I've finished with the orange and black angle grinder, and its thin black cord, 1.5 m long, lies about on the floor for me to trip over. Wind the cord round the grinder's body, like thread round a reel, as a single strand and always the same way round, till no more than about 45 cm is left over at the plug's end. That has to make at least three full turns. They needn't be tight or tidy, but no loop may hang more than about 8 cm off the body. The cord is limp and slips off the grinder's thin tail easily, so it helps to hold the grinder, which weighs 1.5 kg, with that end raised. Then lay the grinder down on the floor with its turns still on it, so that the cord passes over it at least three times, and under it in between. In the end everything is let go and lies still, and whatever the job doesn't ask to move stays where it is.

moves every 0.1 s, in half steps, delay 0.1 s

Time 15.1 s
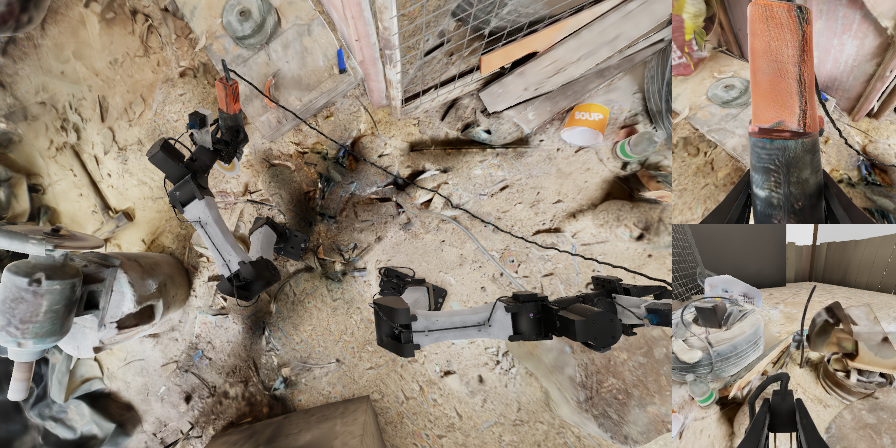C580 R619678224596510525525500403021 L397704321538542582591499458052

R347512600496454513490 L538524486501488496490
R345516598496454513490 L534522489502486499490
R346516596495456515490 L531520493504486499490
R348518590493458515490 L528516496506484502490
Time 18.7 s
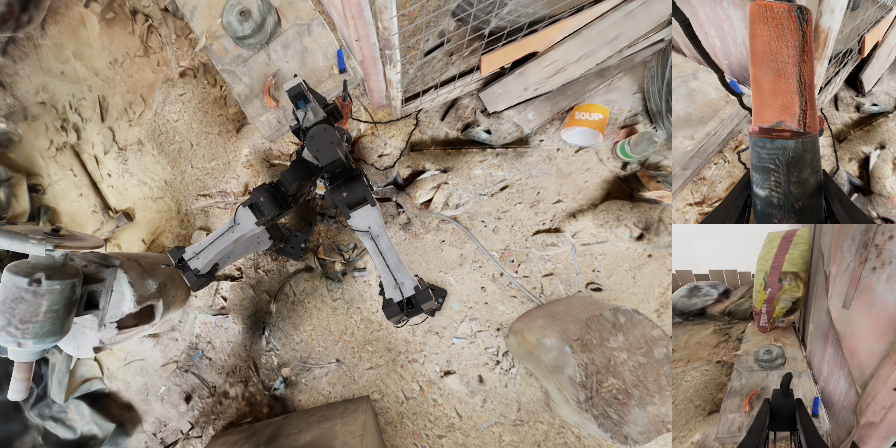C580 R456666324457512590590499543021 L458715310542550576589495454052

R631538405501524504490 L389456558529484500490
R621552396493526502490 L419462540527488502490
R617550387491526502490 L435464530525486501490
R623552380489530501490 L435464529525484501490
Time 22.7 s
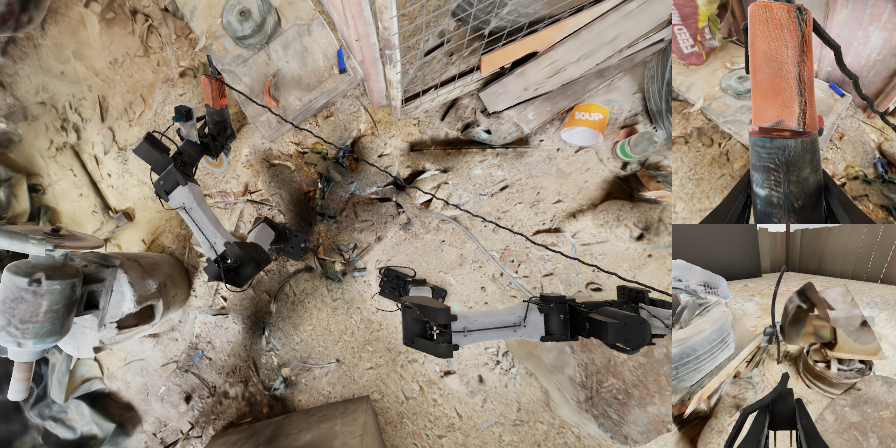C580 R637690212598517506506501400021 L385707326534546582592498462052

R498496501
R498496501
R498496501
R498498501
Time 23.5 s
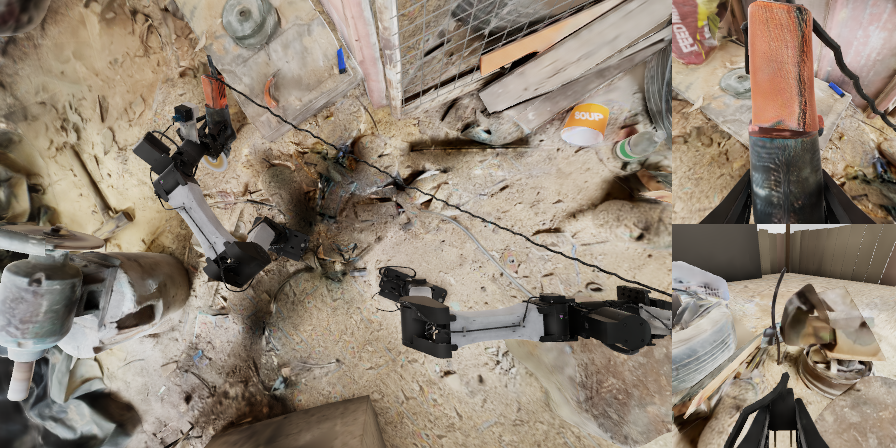C580 R636690212599516506506501400021 L385707326535546582592498462052

hold
R474496517500492500490 L512500495
R450490533498486499490 L523500492502500499490
R409482560499474502490 L542502485
R382484581499464504490 L557502477505498497490
R366494600497456510490 L567508470
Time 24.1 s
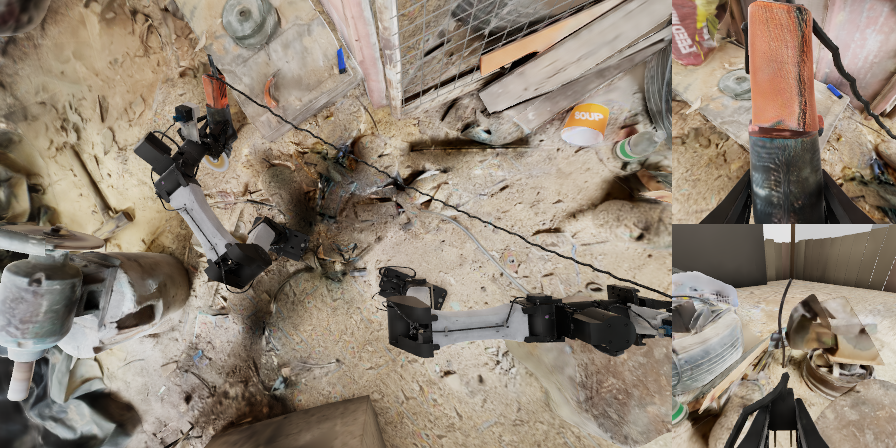C580 R627683216599511511511501401021 L388706325536545582592498461052

R365506602496452513490 L563514471504496499490
R370518601493452517490 L551520478502492501490
R372530601492452519490 L538524484501488502490
R372534601492452521490 L532526491501484504490
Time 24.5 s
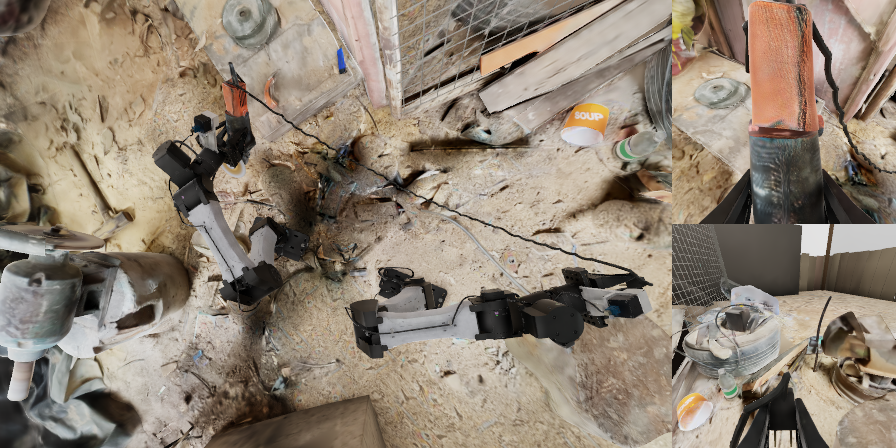C580 R604673231594506534534500406021 L402704319543540581589495455052

R370534599490454520490 L527524493503480505490
R371532595490456520490 L525522495505478506490
R372528593488458519490 L520518497506476508490
R375520584489458517490 L512514502508474509490
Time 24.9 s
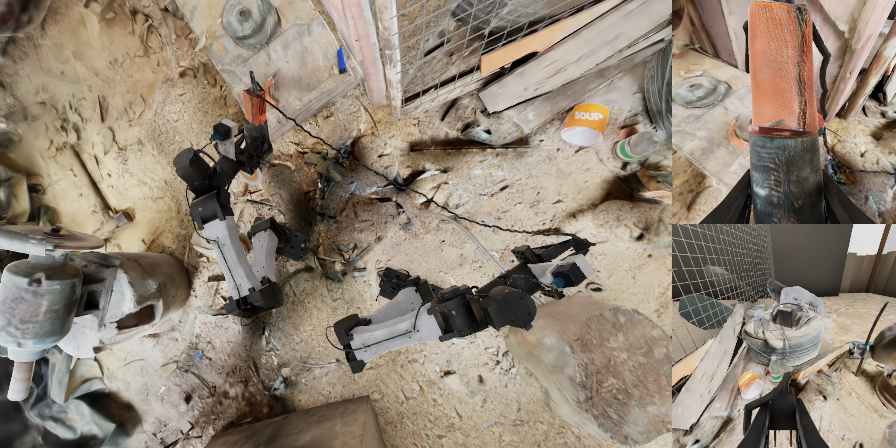C580 R580670248581507559559500419021 L414706314547540579588492452052

R375510575488460513490 L507510506512472510490
R378508559490458512490 L493508508512470510490
R381510550491456510490 L484504512513468512490
R387512543491456510490 L477500514513466512490
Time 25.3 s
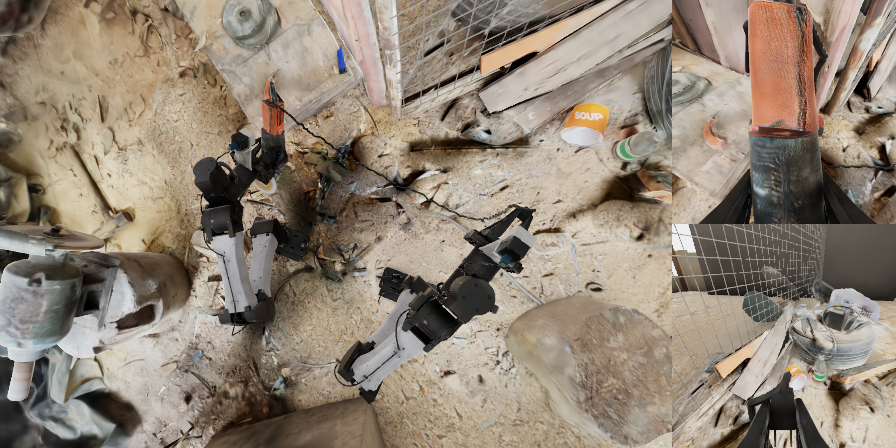C580 R556665260560507580580500440021 L423708308550541577586491449052

R386514547489452507490 L476502512513464512490
R383510549490450505490 L479506508513466512490
R381506548493450504490 L476508510511464512490
R379502547493450504490 L475504513511462512490
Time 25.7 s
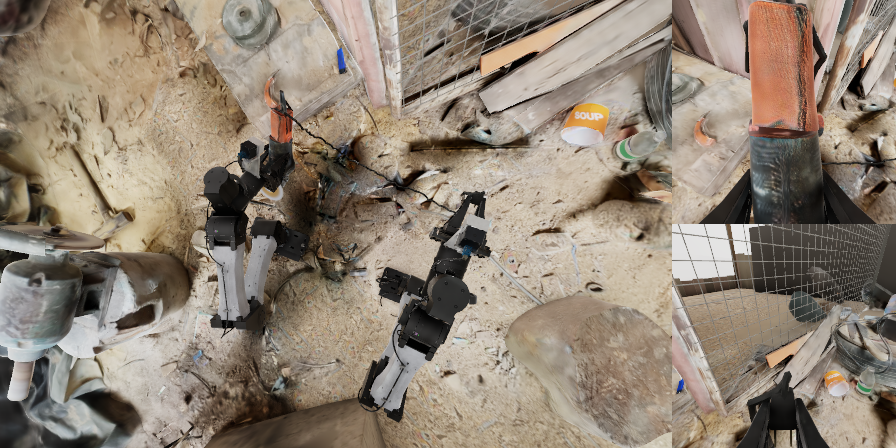C580 R534664268533507594594500467021 L429709302551541576585492448052

R381500550493450502490 L471500519514460510490
R383500557493452502490 L470496522518458510490
R381502564494452500490 L469490526521456508490
R385498591496460501490 L469486533523454507490
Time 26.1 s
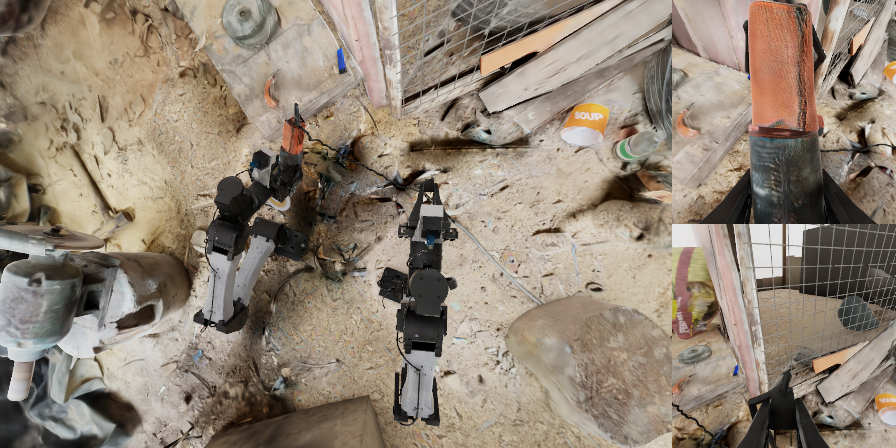C580 R516661273506507600600500494021 L434711296552545573583492445052

R391492613500468500490 L471480539524452505490
R401488635504478501490 L470474545526448504490
R408488646506484502490 L470470552527446502490
R413480645508486502490 L469464555530444498490
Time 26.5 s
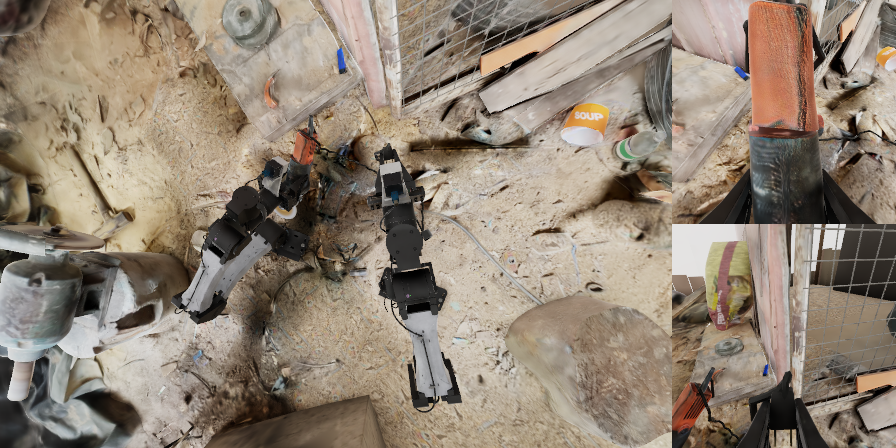C580 R495663292482511598598500518021 L439714290554549568580494441052

R411476643510488503490 L470460558530442497490
R409464636513486504490 L471456560533440495490
R407466635513486504490 L474452559533440493490
R401478635511484503490 L481448557536440492490
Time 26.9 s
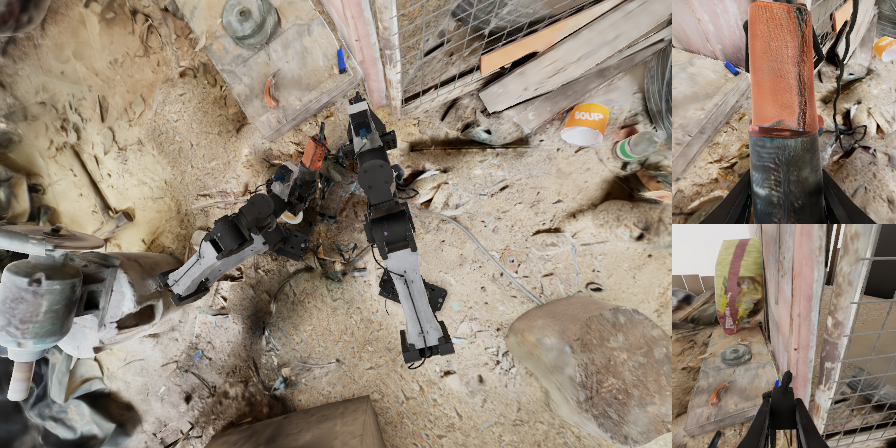C580 R481661316475510596597500525021 L444716287554552566579496439052

R393488633508482502490 L486444554536440490490
R369498609504476501490 L522438544539438489490
R349502586502474501490 L556432536539436487490
R344508539498470499490 L580422566541434481490
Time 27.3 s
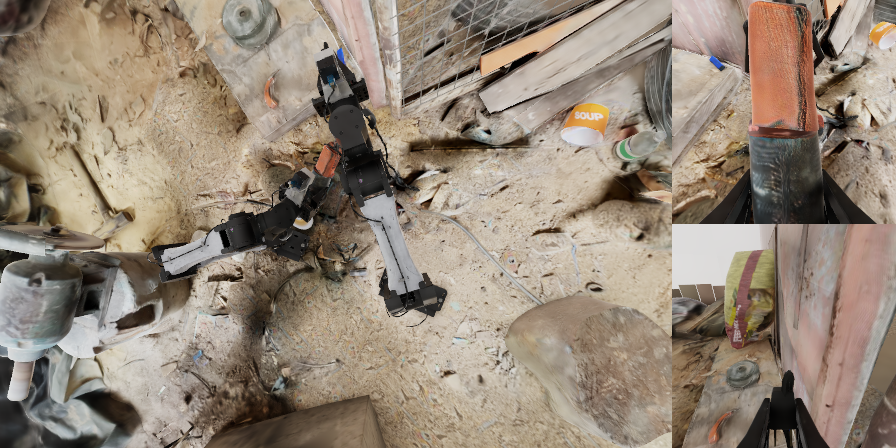C580 R465657337468504595595500532021 L453720282552557563577499437052

R349514503497470497490 L598410598547434476490
R384524461491474495490 L585402655551434469490
R413528436491478495490 L552392697555436464490
R494536423489490495490 L455386706555438469490
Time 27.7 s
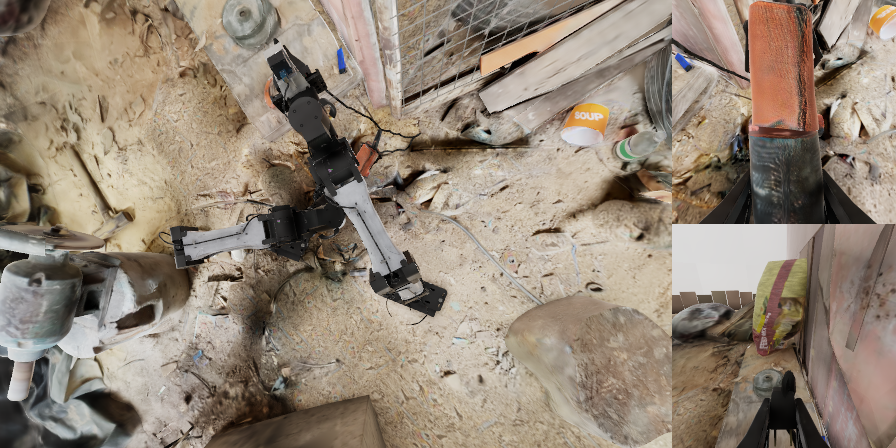C580 R444655337455501589589500545021 L474724286548561562579499439052

R568530414493502496490 L389388688555446477490
R618522412498512499490 L342396651553456484490
R640510423508520502490 L323412623549462490490
R633530427506522502490 L339428592543468494490
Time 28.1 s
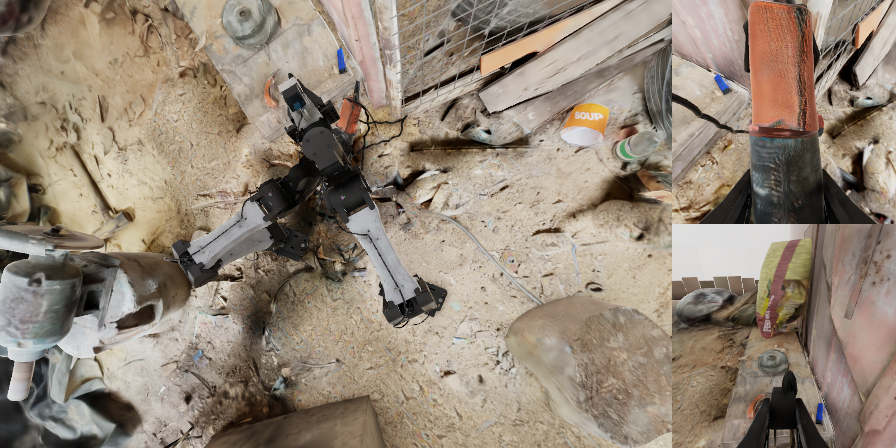C580 R454661322456508589590500544021 L463718311545554572587494450052

R619560431498522499490 L363440574540474499490
R608578426489522497490 L397446553537478503490
R604578418485524495490 L419448534535482502490
R604576410482526497490 L425448526532480503490
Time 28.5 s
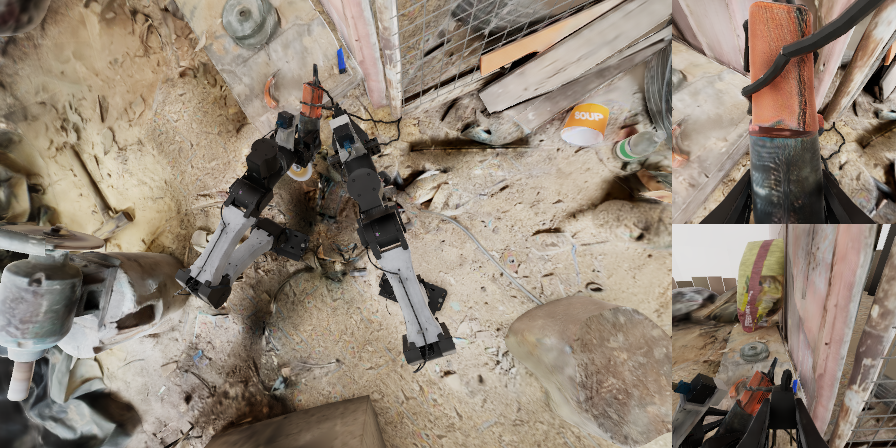C580 R475669308466509594594500534021 L444715318543550575588493454052

R610582405478528496490 L424448525532476503490
R612596406473528494490 L414448531534470506490
R611608408467530492490 L408448535534468506490
R616606412466534494490 L407450537533468508490
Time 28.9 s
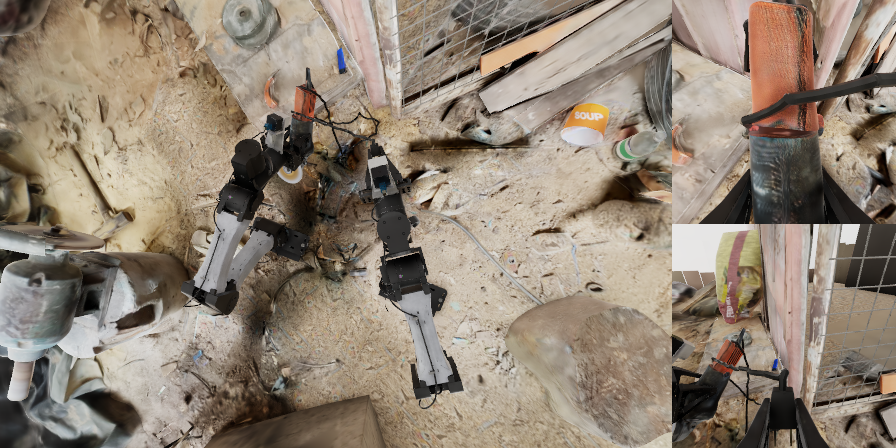C580 R492675291479512597598501521021 L439713316548549573586490450052

R620602413468538495490 L407452537533470508490
R626586421472546496490 L413454539533472510490
R626570427475550499490 L416454537532474512490
R627556432479552500490 L420454539530476513490
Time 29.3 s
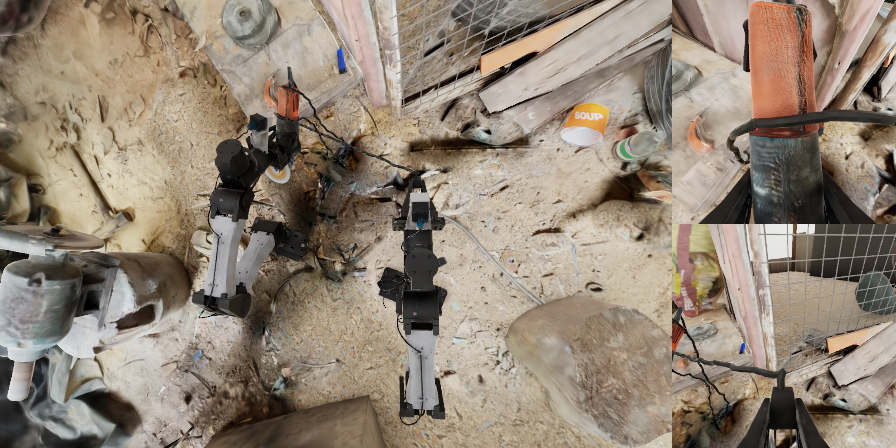C580 R514681275503517599600501497021 L430713317546549575588488454052

R630556437481554501490 L420452537530478513490
R628552436483552501490 L418452538529478515490
R623548437484550504490 L420452539528480517490
R621542438486546504490 L421452541528482519490
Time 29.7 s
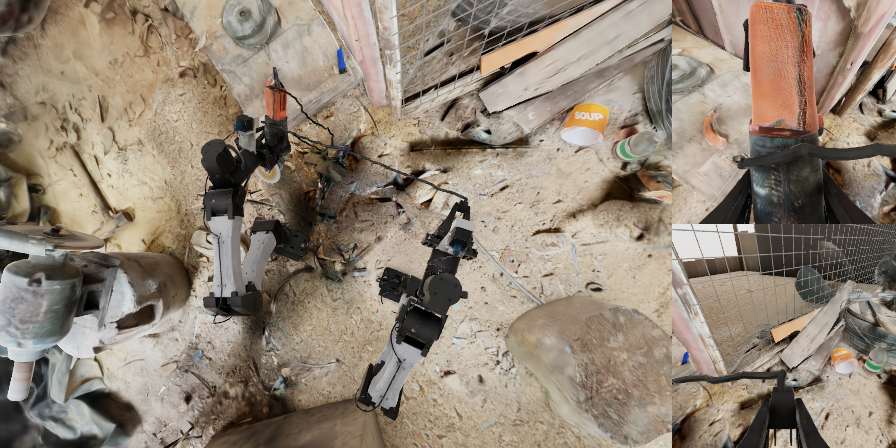C580 R537683263537518591593500463021 L422713317545548576589486456052

R621540438488546505490 L421452541526482518490
R620538442489544507490 L421454539523484520490
R625536446491544508490 L423458535523486521490
R631532447494544507490 L426464532521488521490
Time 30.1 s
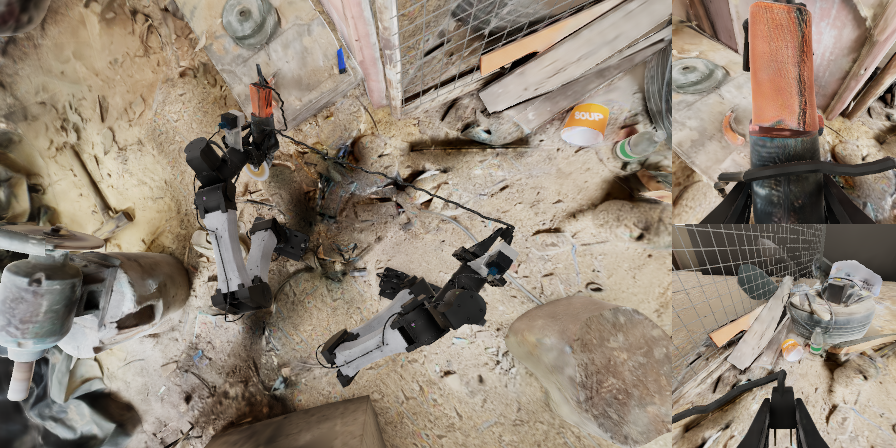C580 R558684249565519574575500434021 L413711320542546578590487459052

R638526443496546505490 L431468527519492520490
R639520439498548501490 L434472526515494519490
R643516434498552499490 L436476525513494519490
R645512428498558499490 L437478521511494518490
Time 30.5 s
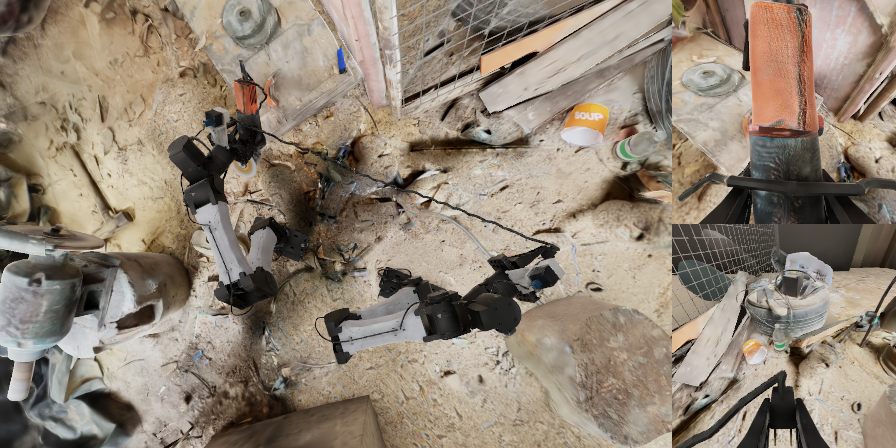C580 R578687240581522555556500417021 L404709322540545580591489461052

R647506421501562498490 L440482518509496517490
R626498427503556497490 L447486516508498515490
R606486433502550492490 L459490513508498515490
R566478455503534490490 L474492509507500512490
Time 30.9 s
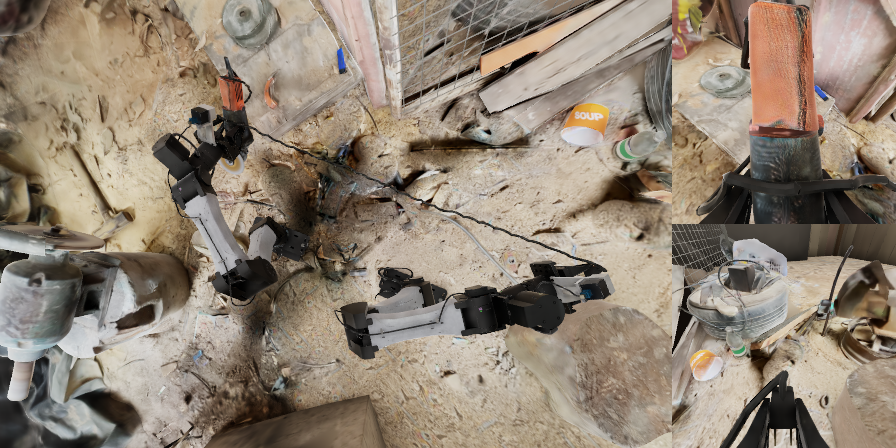C580 R600693230591527531532500405021 L396708324537545581592492462052

R536472471503522489490 L486494506507500511490
R517480484502512492490 L492492506506500508490
R514492489501508498490 L492492506506498508490
R511496493 L490492505506498508490
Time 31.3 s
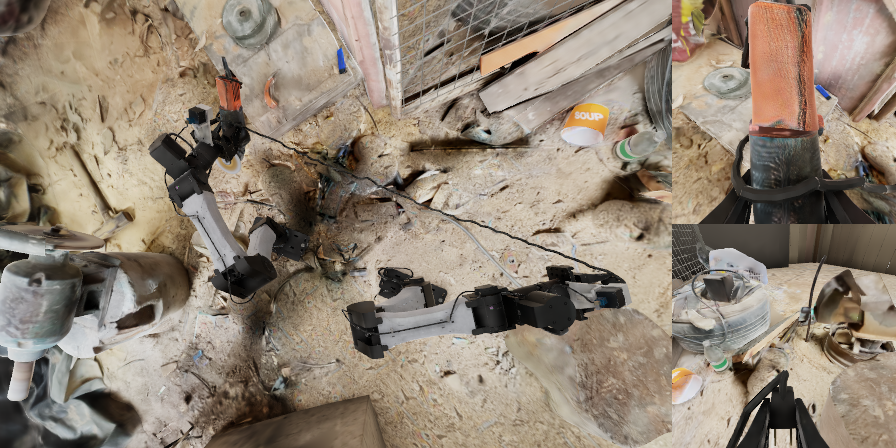C580 R605690226595523522523500403021 L395708324537545581592493461052

R510498495 L489494507505498510490
R509502497 L489494507506498508490
R507506498 L490494505504496507490
R504506499 L492494506504496507490
